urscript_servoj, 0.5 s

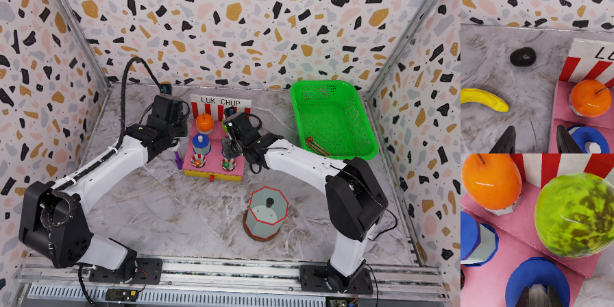R joints 43 109 79 -19 12 14, 392 14 116, 61 28 -74, 42 -91 0, 14. L joints -23 86 65 -21 -22 -17, 412 200 198, 78 8 -62, 9 -100 0, 35. Camera -102 14 843, 53 0 -85, 4 -100 2
servoj([0.7511, 1.9024, 1.3778, -0.3370, 0.2119, 0.2422]) # right
rq_move(216) # right
servoj([-0.4063, 1.5079, 1.1337, -0.3636, -0.3876, -0.2951]) # left
rq_move(159) # left

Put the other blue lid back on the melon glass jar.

servoj([0.7495, 1.8955, 1.4012, -0.3829, 0.2058, 0.2429]) # right
rq_move(158) # right
servoj([-0.4063, 1.5079, 1.1337, -0.3649, -0.3876, -0.2951]) # left
rq_move(157) # left
